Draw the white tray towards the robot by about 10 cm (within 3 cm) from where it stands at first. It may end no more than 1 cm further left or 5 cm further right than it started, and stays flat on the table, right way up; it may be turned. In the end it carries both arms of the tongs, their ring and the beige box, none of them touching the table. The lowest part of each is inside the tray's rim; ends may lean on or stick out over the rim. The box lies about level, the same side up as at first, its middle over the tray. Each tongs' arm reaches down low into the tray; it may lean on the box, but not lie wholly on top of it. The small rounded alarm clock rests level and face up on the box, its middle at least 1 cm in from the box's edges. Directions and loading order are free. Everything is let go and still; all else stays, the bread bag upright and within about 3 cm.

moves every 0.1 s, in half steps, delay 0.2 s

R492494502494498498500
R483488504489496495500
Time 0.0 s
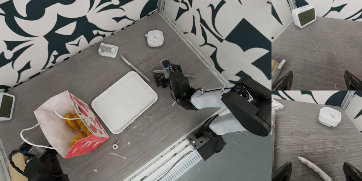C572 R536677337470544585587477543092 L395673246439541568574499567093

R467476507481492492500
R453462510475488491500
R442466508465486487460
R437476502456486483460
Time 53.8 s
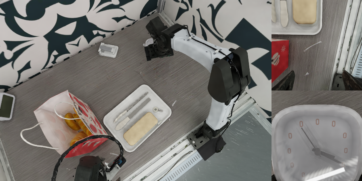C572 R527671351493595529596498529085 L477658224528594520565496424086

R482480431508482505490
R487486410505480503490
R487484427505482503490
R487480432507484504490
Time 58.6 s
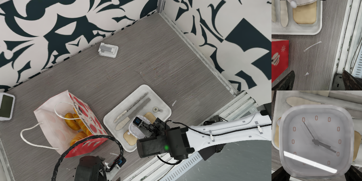C572 R516673254471594520555499584091 L477658224528594520565496424086

R541410524
R549424546
R552450555502502494500
R548476550501498491500
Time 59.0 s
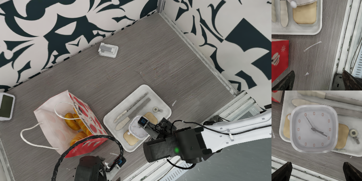C572 R521662254469593519556501583091 L477658224528594520565496424086

R541488536499494490500
R531494522498492492500
R528498516497492491500
R523502512497492491500
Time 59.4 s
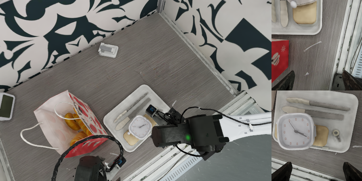C572 R527656262470593522559499581091 L477658224528594520565496424086

R521502511495492492500
R520500510494492494500
R521500509496494495500
R519500508496494495500
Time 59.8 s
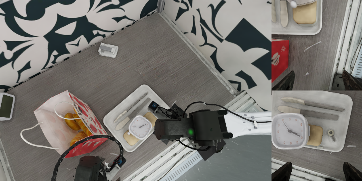C572 R529656266471593522558498582091 L477658224528594520565496424086

R517502506496494495500
R512502503494494494500
R510504499494494494500
R508504495495494497500
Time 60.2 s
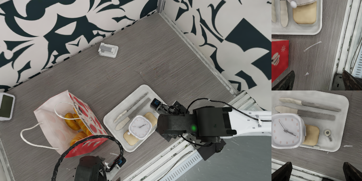C572 R531655268471593523557498582091 L477658224528594520565496424086

R506504494495496497500
R506504494495496497500
R504504493495496497500
R503502495495496497500
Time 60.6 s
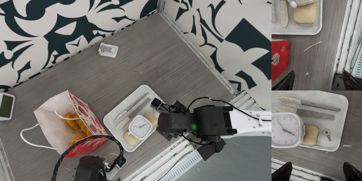C572 R532655268472593522557498582091 L477658224528594520565496424086

R502502497
hold
hold
hold
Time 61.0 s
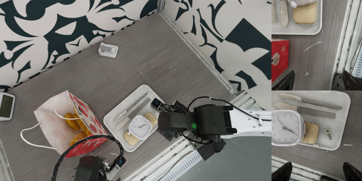C572 R532655267473594520555499583091 L477658224528594520565496424086

hold
hold
hold
hold
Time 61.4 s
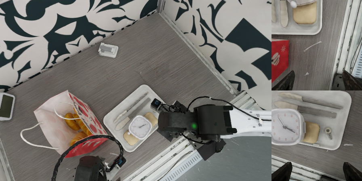C572 R532655267473594519555499584091 L477658224528594520565496424086

hold
hold
hold
hold
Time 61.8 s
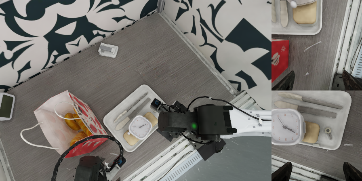C572 R532655267473594519555499584091 L477658224528594520565496424086

hold
hold
hold
hold
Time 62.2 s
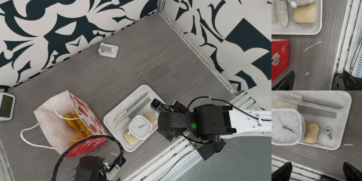C572 R532656267473594519555499584091 L477658224528594520565496424086

done
